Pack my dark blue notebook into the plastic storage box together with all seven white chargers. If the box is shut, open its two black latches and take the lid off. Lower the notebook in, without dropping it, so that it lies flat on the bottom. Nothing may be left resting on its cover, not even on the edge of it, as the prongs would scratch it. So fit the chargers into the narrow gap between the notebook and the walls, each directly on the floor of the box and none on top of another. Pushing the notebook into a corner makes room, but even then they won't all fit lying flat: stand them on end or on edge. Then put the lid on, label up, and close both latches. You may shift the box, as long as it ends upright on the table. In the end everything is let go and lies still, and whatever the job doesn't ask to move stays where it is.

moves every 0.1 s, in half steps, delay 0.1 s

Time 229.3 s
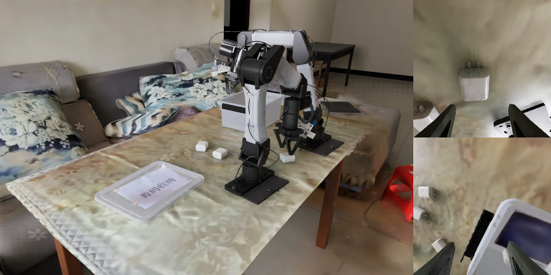C523 R526594597467594492519515597072 L578629516498600494524495403071

R465460418497472534500 L499498510507500501500
R461464414497470537500 L499498510507500501500
R472462421497472531500 L498498512507500501500
R476460414496470533500 L500498513507500501500
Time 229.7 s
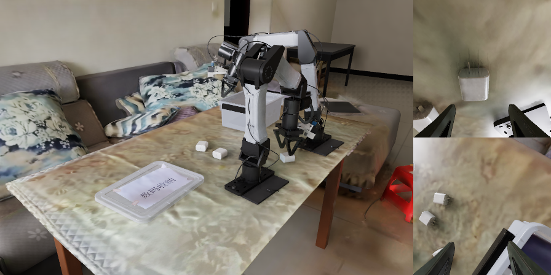C523 R519596587456589487504517598072 L578629516498600494524495403071

R472460410496468539500 L498498512509500502500
R481458418496472533500 L500498513509500502500
R487462410494468532500 L498498512509500502500
R485462406494466537500 L499498510507500501500
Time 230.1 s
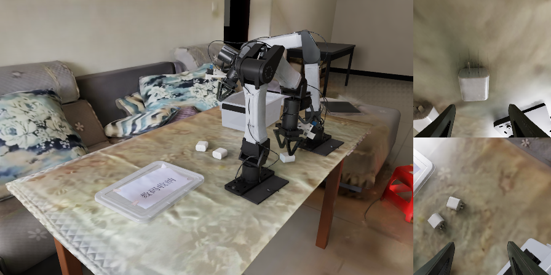C523 R514598578447582480490517598072 L578629516498600494524495403071

R492460417494470532500 L499498510507500501500
R498462409492468530500 L501498511507500501500
R495464404493466536500 L500498513507500501500
R500462413495470530500 L500498513509500502500
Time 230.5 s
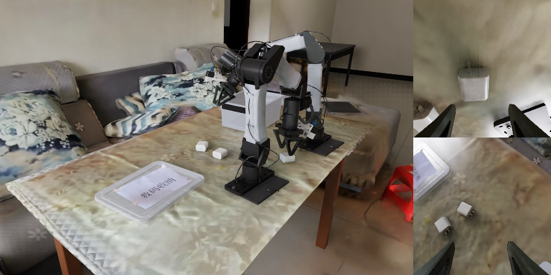C523 R511599568439574472474515595072 L578629516498600494524495403071

R508468410494466529500 L500498513509500502500
R508468407493464536500 L500498513509500502500
R512466415492470530500 L501498511507500501500
R521474410494468529500 L501498511507500501500
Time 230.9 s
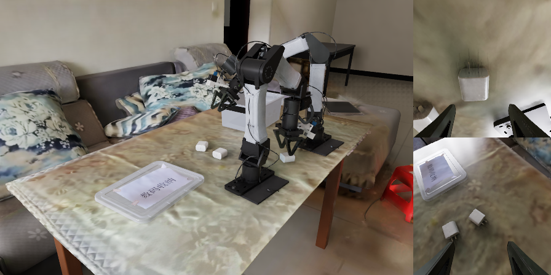C523 R511603557435566461459513590072 L578629516498600494524495403071

R520476409493466533500 L499498507
R520476418494468529500 L499498507
R526488420492468525500 L499498507
R526496420492468528500 L499498507
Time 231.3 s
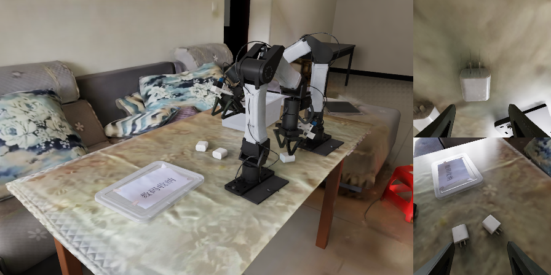C523 R512606547433557452447508584072 L578629516498600495524495403071

R530506418494468526500 L499498507
R532520425495470522500 L500498506
R528528437493474518500 L500496503
R525538445494476510500 L500496503
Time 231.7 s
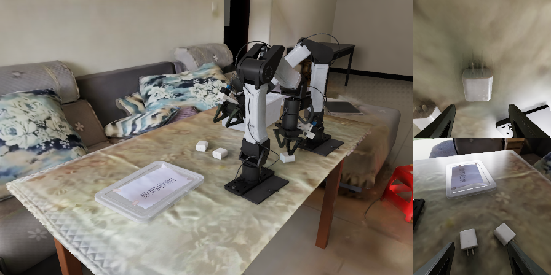C523 R515611538432546444436500577072 L578629517497600496524497403071

R523530454495480506500
R517518462495484506500
R509508468496486507500
R508512470496488505500
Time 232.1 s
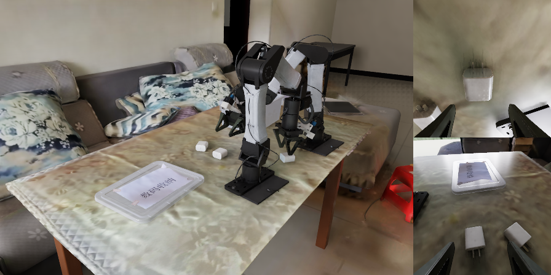C523 R518619535434545440433500574072 L578629517497600496524497403071

R508508472497490503500
R506500474496490502500
R504496474496490505500
R501496474496490505500
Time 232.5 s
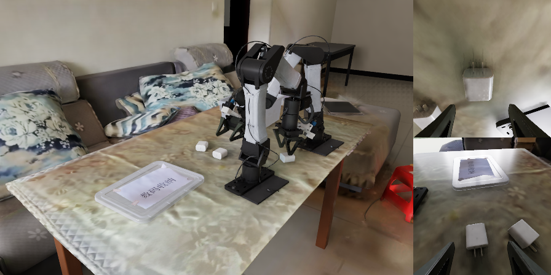C523 R518623535434545439432500573072 L578629517497600496524497403071

R502498473496490505500
R502498473496492505500
R502494473496492502500
R502492476496492502500
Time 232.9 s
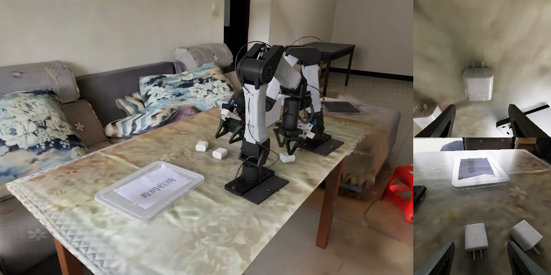C523 R518625534435544439431499573072 L578629517497600497524497403071

R501486480496494502500
R501482480496494502500
R501480480496494505500
R501480480496494505500
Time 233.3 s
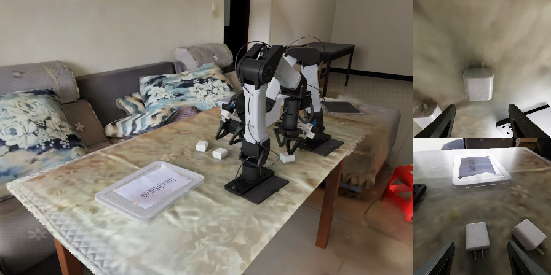C523 R518626534435545439431500573072 L578629517497600497524497403071

R501482480497494503500
R501482480496494502500
R501482480496494502500
R501482480496494502500
R501482480496494502500
R501482480496494502500
R501480480496494502500
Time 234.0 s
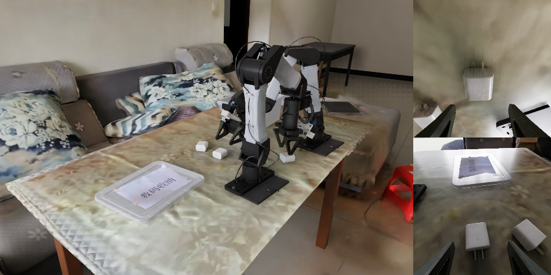C523 R518626533435545438431499572072 L578629517497600497524497403071

R500482484497494503500
R496480489496496505500
R497480492496496505500
R497480492496496505500
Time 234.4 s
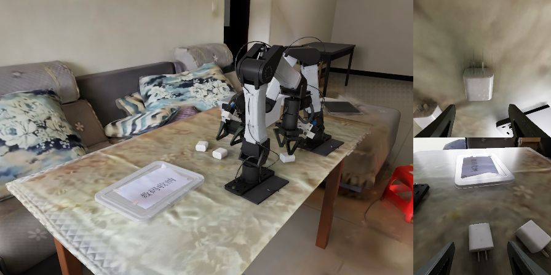C523 R518626532436545437430500571072 L578629517497600497524497403071

R497480492
R495480493
R495480493
R495480493
R495480493
R495480493
R494482495
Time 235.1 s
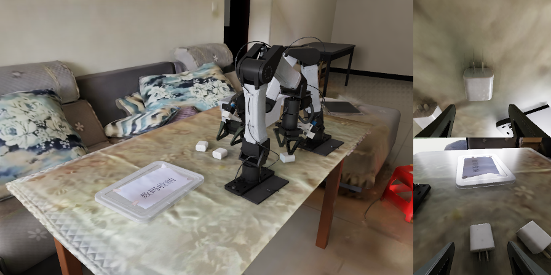C523 R519626532437544437429501571072 L578628517497600497524498403071

R494482495
R493482496
R493484496
R491484498
R491484498
R493484499
R491484498
R491484498
R493484499
R490492497
R488498495
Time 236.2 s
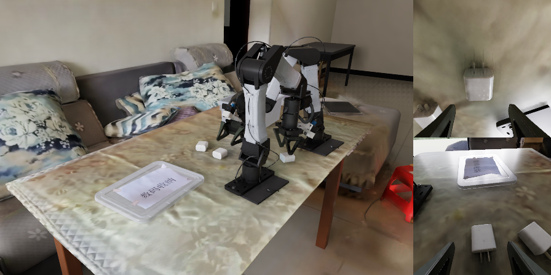C523 R519625531437544436429500570072 L578628517498600497524498403071

R488506492
R491514495
R493518496
R493510499 L503496503
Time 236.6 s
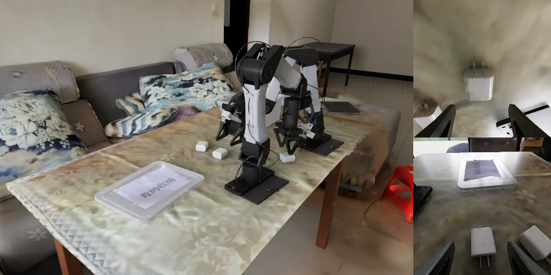C523 R518626530437542435428499570072 L578628517498600497524498403071

R493508499 L506492505503500497500
R494506500 L509490508
R493506502 L505494504
R493504502
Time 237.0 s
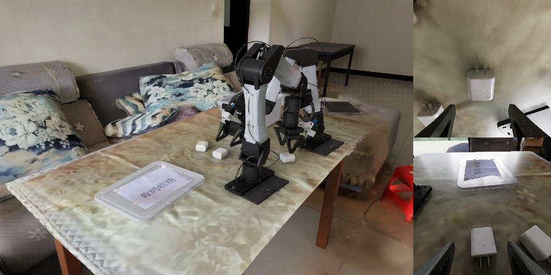C523 R518626530437542435428499570072 L579627519499600499524499403071

R494506500
R493506502
R494506500
R494506500
R493504502
R494506500
R493506502
R494506500
R494506500
R494506500
R494506500
R487506500500498500500 L500508500
R483504499500492503500 L502514501
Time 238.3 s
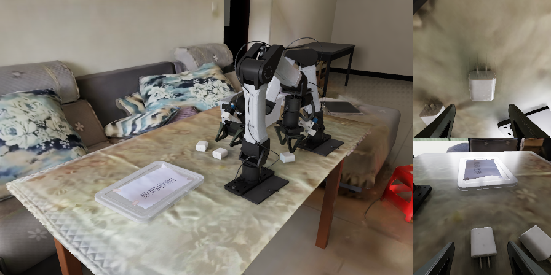C523 R518627530437543435428500570072 L579627519500600499524499403071

R481512494502484504500 L503526500
R487520494502478504500 L504538501
R492530494502482504500 L500546497
R495530493502488504500 L491550489
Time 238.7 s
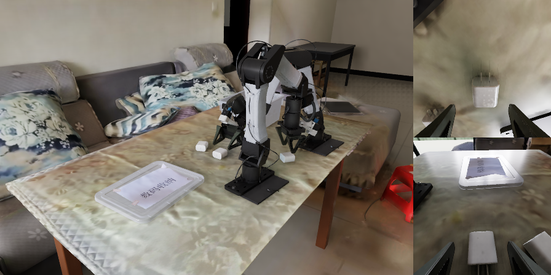C523 R516631528443543430423501564072 L582629521501600501523501403071

R493516499502494507500 L486540485496500505500
R490510499502496507500 L486538485496500505500
R487508500502498507500 L488536487
R489514501 L488536487496500505500
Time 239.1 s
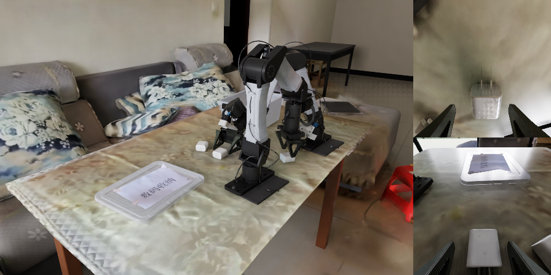C523 R515634527443542429422500563072 L582633521502600501523501403071

R492512501 L487536484495500506500
R492510501 L486534485495500506500
R496508499502498501500 L486528485495498506500
R500508500 L486522485495498506500
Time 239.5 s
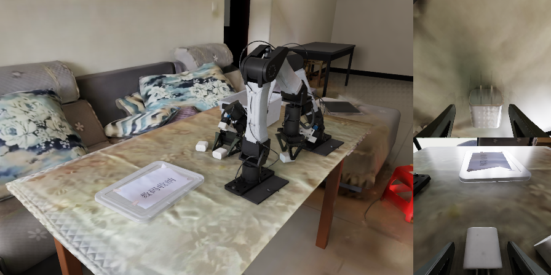C523 R515636527443542429422500563072 L582635521501600501523501403071

R503506500 L488520487496498505500
R503506500 L488520487496498505500
R503506500 L486520488496500505500
R503508500 L486518488496500505500
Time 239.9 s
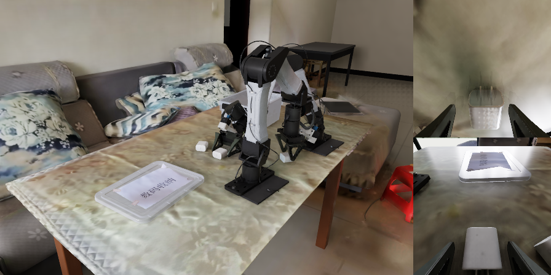C523 R515636527443542429422500563072 L582636520501600501523501403071

R504508501 L488518487496500505500
R504506501 L486518488496500505500
R503506500 L486518488496500505500
R503506500 L486518488496500505500
R503506500 L486518488496500505500
R503506500 L486518488496500505500
R503506500 L489516491
R503504500 L494510495
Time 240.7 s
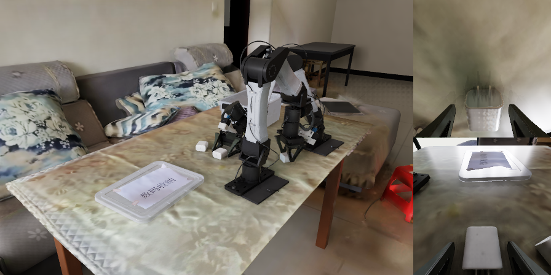C523 R515637527443542429422500563072 L580637519500600500523500403071

L497504497
hold
hold
hold
